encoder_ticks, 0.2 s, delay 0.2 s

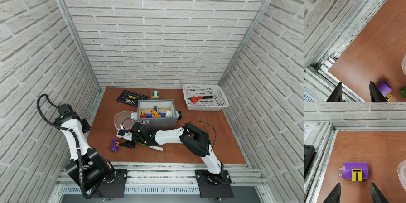R joints 67 125 79 17 -21 -11, 180 255 96, 0 89 -46, 100 0 -1, 46. L joints 40 70 65 -65 0 0, 201 477 190, 26 23 -94, 65 -76 -1, 42. Camera -140 71 865, 65 -1 -76, 0 -100 2
2806,3472,2947,2241,1809,1918,46,2505,2847,2792,1311,2045,2049,42

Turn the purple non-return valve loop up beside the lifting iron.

2809,3483,2962,2263,1814,1927,45,2501,2847,2791,1309,2046,2046,42
